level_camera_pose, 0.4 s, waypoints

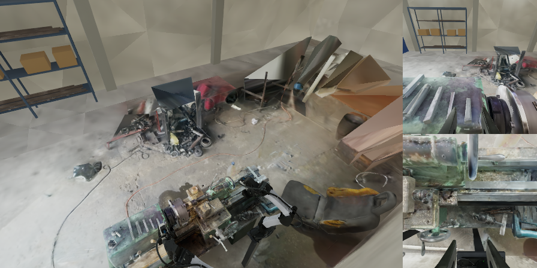R 328 1323 786, -25 87 42, 86 0 51, 34. L -246 1216 500, -51 4 86, 86 0 51, 26. Camera 1765, 0 68 74, 100 0 0
R582831446475587542586500551034 L438804375449504586586500551026

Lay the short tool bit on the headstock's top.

done
